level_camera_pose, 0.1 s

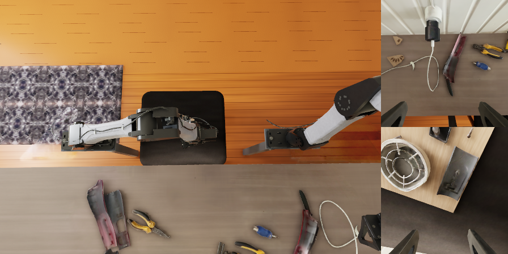R 8 1089 138, -1 100 -1, 96 1 29, 62. L 446 536 -160, 0 88 -48, -100 0 1, 92. Camera 841, 0 98 19, 100 0 0
R502772284499600499596501529062 L611634210500588452400500501092

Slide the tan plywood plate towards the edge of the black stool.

R502773284498600499595502531062
